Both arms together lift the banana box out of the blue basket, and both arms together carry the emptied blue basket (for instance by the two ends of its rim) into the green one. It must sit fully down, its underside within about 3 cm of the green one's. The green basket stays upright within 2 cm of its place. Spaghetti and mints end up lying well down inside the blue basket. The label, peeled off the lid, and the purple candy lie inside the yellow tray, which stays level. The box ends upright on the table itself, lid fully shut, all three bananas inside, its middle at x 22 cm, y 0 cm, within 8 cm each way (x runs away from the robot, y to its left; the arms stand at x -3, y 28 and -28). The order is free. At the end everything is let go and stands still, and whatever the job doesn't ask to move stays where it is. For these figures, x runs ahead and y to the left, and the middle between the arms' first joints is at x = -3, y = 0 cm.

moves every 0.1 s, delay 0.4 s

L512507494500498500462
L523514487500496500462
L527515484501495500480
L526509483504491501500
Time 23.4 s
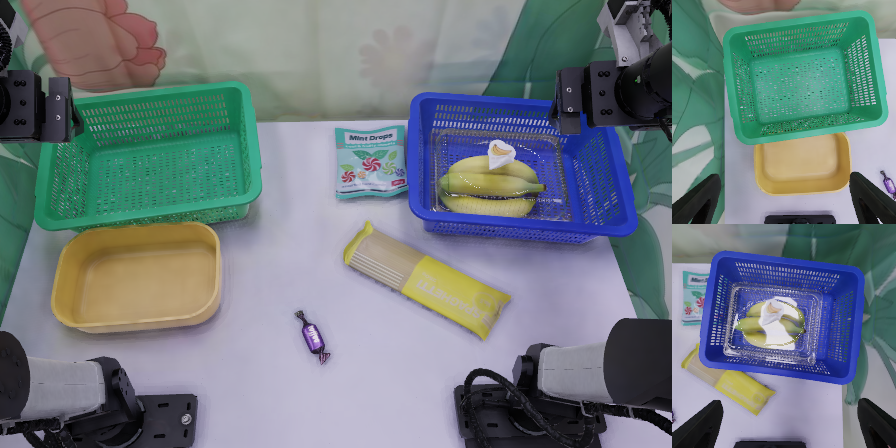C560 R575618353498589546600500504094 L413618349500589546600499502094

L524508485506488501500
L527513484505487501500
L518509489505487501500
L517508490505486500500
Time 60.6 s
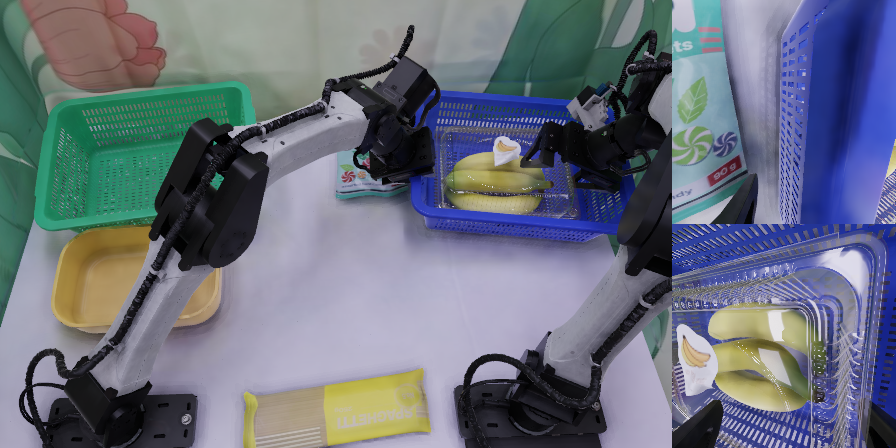C560 R584672371463589525590541488094 L536682377549586515587452493040

R485488495499498505500 L514466496504502491500
R485487494498498505500 L515464496504503491500
R484485492497498506500 L520449497506504488500
R483483489496498507500 L524435497508506485500
R484483490496498507500 L525433497508506484500
R482473492497498506500 L523422497509506484500
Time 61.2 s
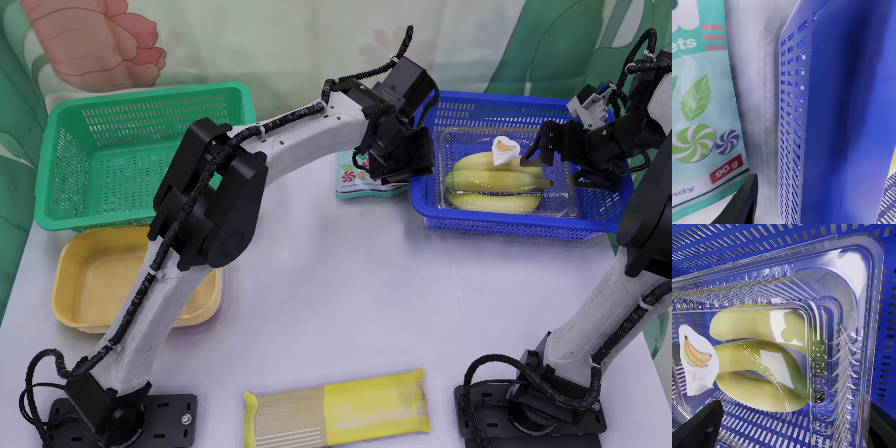C560 R584672371463589525591541488094 L536682377548586515588452494040

R484476494498499506500 L524427497509506484500
R482469495498499505500 L521422495508506485500
R484475494498499506500 L522430494508506485500
R481468493498498506500 L518424493508506486500
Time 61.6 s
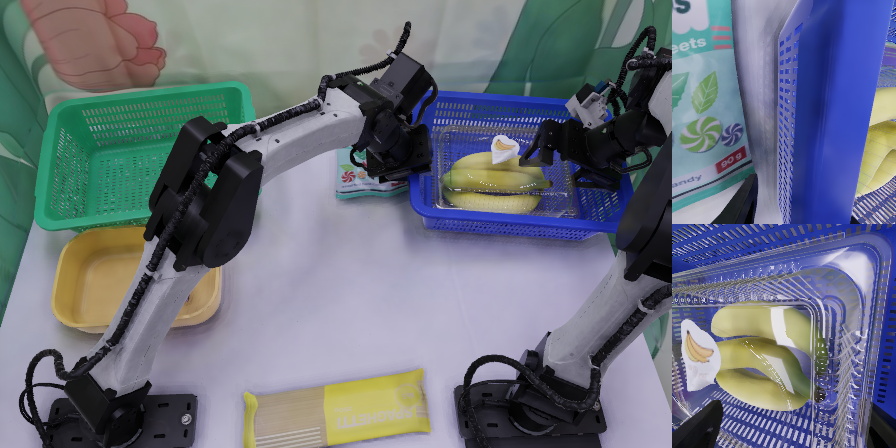C560 R583669370462590523590541488094 L534680376548586515588452494040

R482475493498498506500 L520431492508507486500
R480468492498499506500 L517425491507507486500
R482474493498499506500 L519431493508507486500
R479464492499499506500 L514422490508507486500
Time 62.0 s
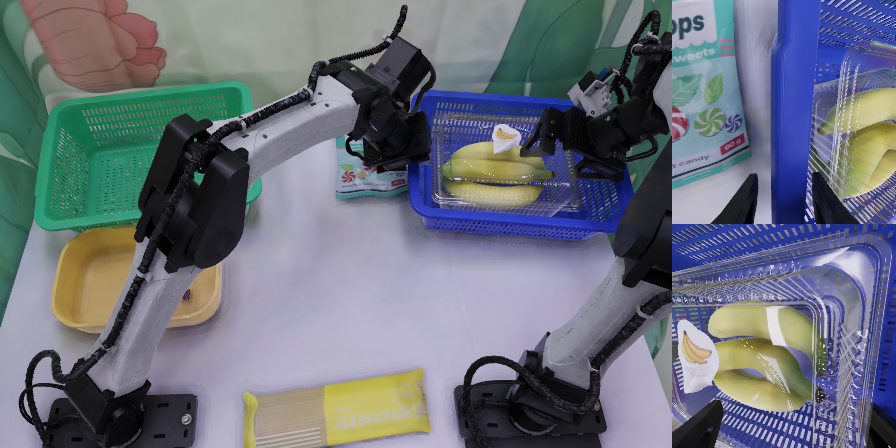C560 R581663370463590524591541488094 L533673376549586517587451495040

R481472492498498506500 L517430490508507486500
R478462491499498505500 L512421488508508486500
R481471492498499505500 L516430490508508486500
R478465491498499505500 L512425488507508486500
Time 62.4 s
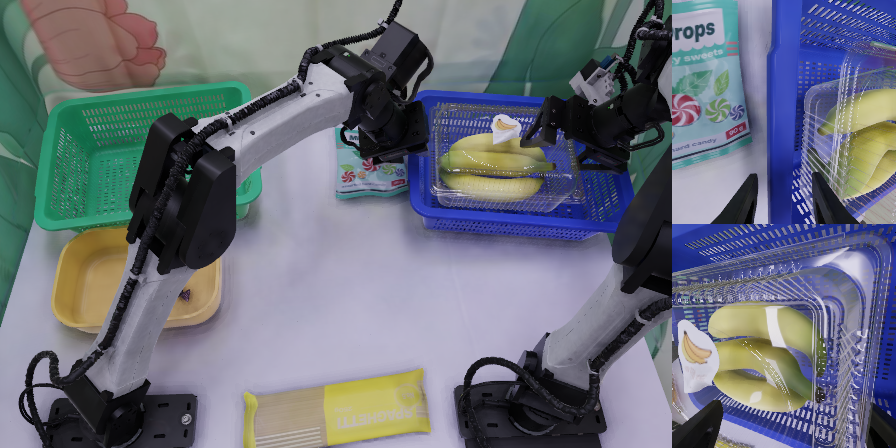C560 R579657369463590524590541488094 L531666376548586517587452495040

R477461489498499505500 L510422486507508486500
R480468490498499506500 L513429486507508486500
R483477490498499506500 L516438487507508486500
R486488490498499506500 L520448487507509486500
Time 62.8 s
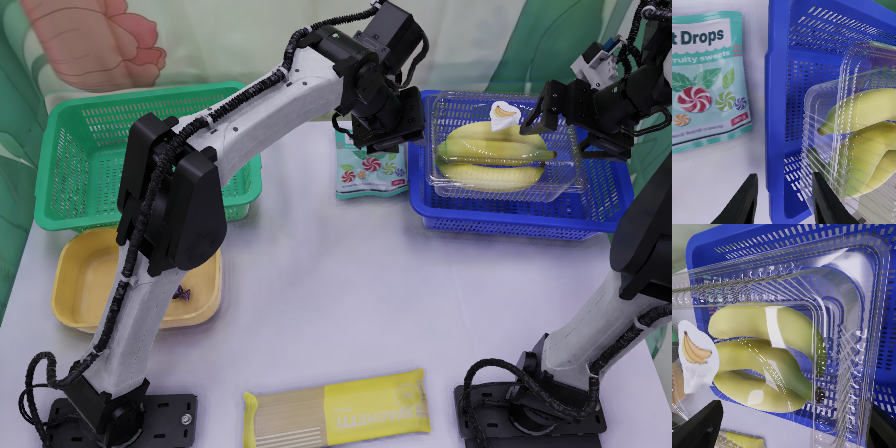C560 R576649369463590524591541489094 L528658375548586517587452496040

R488493493498498506500 L521454489507509486500
R489493495498498505500 L522454490507508486500
R489493495499498505500 L522454490507508486500
R489493495499498505500 L522454490507508486500
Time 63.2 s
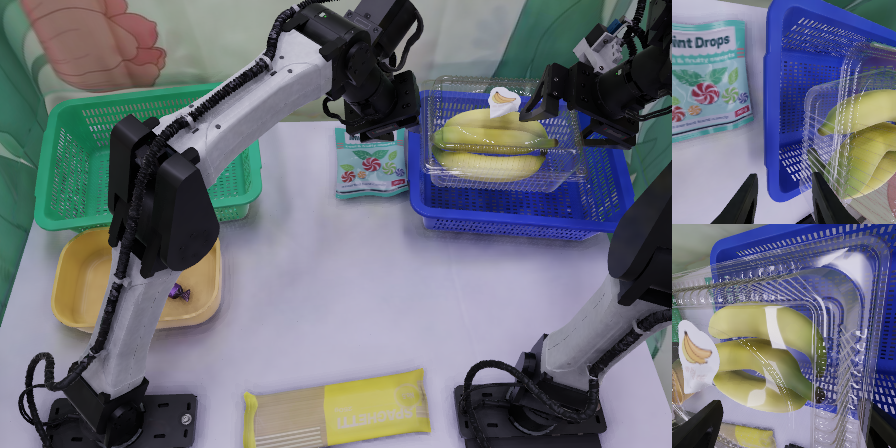C560 R574641368463590525591541488094 L526651374548586518587451496040

R489493495499498505500 L522454490507508486500
R489493496499498505500 L522454490507508486500
R476494488498496506500 L511455481507508486500
R463495481497494506500 L499455473506508486500
R461495479497494506500 L498456472507508485500
R459495478498495506500 L498454476509506483495
R460497479499495505500 L499458480510504482495
